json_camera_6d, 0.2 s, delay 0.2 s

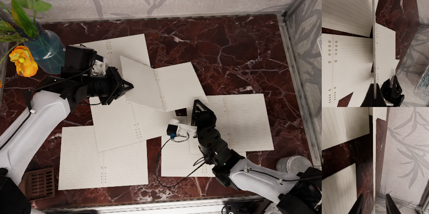R 120 -1 711, -17 -78 60, -6 -60 -80, 34. L -99 -65 672, 66 -7 75, 58 -58 -57, 2. Camera 758, 2 -28 -96
{"right": {"position": [0.120, -0.001, 0.711], "rotation": [-0.984, 0.171, -0.049, -0.063, -0.597, -0.800], "gripper": 0.034}, "left": {"position": [-0.099, -0.065, 0.672], "rotation": [-0.480, -0.808, 0.342, 0.580, -0.585, -0.567], "gripper": 0.002}}

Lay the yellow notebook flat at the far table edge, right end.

{"right": {"position": [0.111, -0.017, 0.714], "rotation": [-0.981, 0.185, -0.065, -0.056, -0.583, -0.811], "gripper": 0.000}, "left": {"position": [-0.099, -0.066, 0.669], "rotation": [-0.479, -0.810, 0.338, 0.578, -0.581, -0.573], "gripper": 0.000}}
